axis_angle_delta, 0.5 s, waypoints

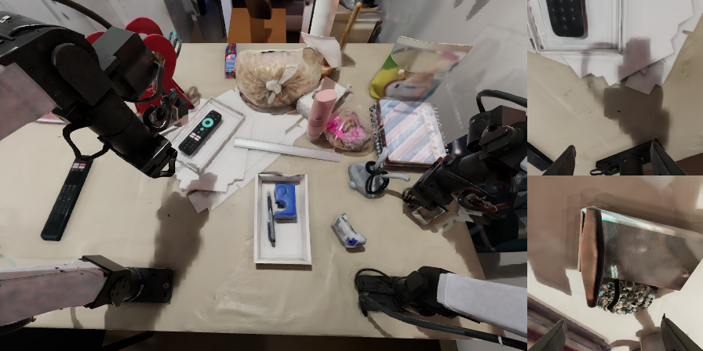R 238 -378 36, 9 4 -100, -70 71 -4, 75. L 232 222 159, -1 1 -100, -51 -86 0, 60. Camera 52 -3 550, 38 2 -92, 3 -100 -1

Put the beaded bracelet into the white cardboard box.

right position: -0.9 0.1 -2.2; rotation: 0.00 1.00 0.09 2.9; gripper: 7.6
left position: 0.0 0.0 0.0; rotation: -0.03 0.06 1.00 0.1; gripper: 6.0
